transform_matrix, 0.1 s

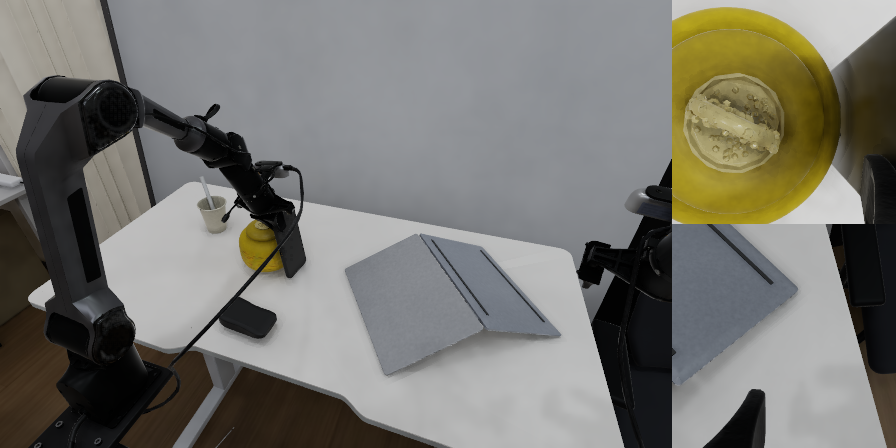R 258 -364 270, 51 -12 -85, -22 -97 0, 100. L 399 238 146, 33 -22 -92, -14 -97 18, 11. Camera -189 -102 620, 77 27 -58, 33 -95 0
right matrix: 0.827 -0.225 0.515 0.258 -0.191 -0.974 -0.118 -0.364 0.528 -0.001 -0.849 0.270; gripper: 0.100
left matrix: 0.934 -0.144 0.326 0.399 -0.074 -0.973 -0.219 0.238 0.348 0.180 -0.920 0.146; gripper: 0.011

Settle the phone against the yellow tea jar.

right gripper: 0.099
left matrix: 0.937 -0.151 0.314 0.399 -0.058 -0.956 -0.287 0.242 0.344 0.251 -0.905 0.157; gripper: 0.005
